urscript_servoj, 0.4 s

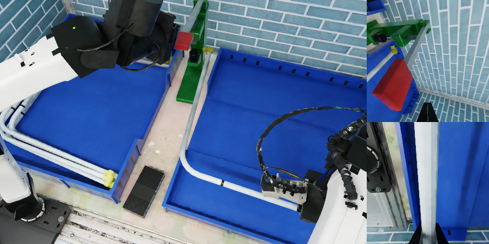R joints -19 68 67 -90 1 -106, 156 -360 186, -3 -1 -100, 100 -5 -3, 13. L joints -45 101 111 -38 -29 -100, 407 9 387, 89 -21 -41, 38 -16 91, 0. Camera -63 -160 800, 50 17 -85, 29 -96 -1
servoj([-0.3384, 1.1802, 1.1666, -1.5626, 0.0128, -1.8573]) # right
rq_move(220) # right
servoj([-0.7893, 1.7631, 1.9382, -0.6599, -0.5123, -1.7465]) # left
rq_move(255) # left

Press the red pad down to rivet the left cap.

servoj([-0.3818, 1.1958, 1.1735, -1.5456, 0.0096, -1.9175]) # right
rq_move(255) # right
servoj([-0.7868, 1.7667, 1.9316, -0.6621, -0.5088, -1.7426]) # left
